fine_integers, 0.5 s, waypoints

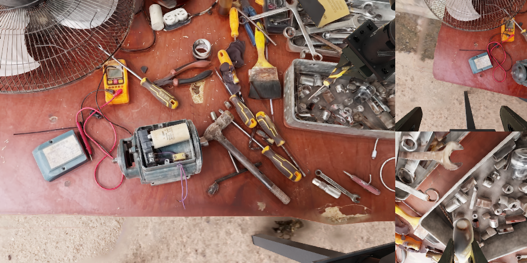R 413 -337 121, 16 -2 -99, -85 -52 -13, 19. L 272 358 306, 44 1 -90, 1 -100 0, 92. Camera 191 70 573, 28 -15 -95, -18 -98 10
41333,-33697,12125,-26703,15119,-2235,1874,27199,35826,30637,-30546,-129,-7156,9215

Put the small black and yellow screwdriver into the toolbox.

40410,-38611,9125,-26503,15230,-3001,1187,27207,35829,30649,-30539,-95,-7165,9220
